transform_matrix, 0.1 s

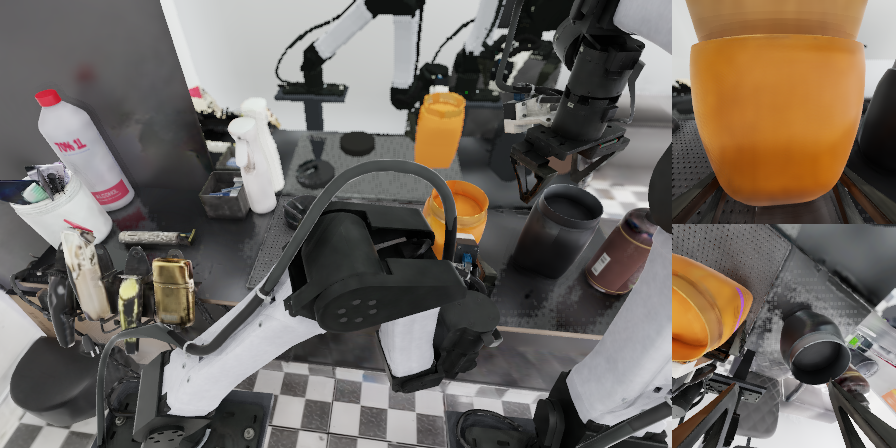R 321 -261 195, -2 -5 -100, 49 -87 4, 91. L 295 -133 52, 100 -6 -3, -6 -100 -2, 90. Camera -105 -2 539, 69 10 -72, 10 -99 -4
right matrix: 0.874 0.486 -0.016 0.321 0.484 -0.873 -0.054 -0.261 -0.040 0.039 -0.998 0.195; gripper: 0.091
left matrix: 0.025 -0.064 0.998 0.295 -0.020 -0.998 -0.063 -0.133 0.999 -0.018 -0.026 0.052; gripper: 0.090

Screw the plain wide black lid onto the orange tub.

right matrix: 0.802 0.597 -0.005 0.298 0.595 -0.799 -0.087 -0.219 -0.056 0.067 -0.996 0.200; gripper: 0.092
left matrix: 0.025 -0.061 0.998 0.295 -0.020 -0.998 -0.061 -0.133 0.999 -0.018 -0.026 0.052; gripper: 0.085
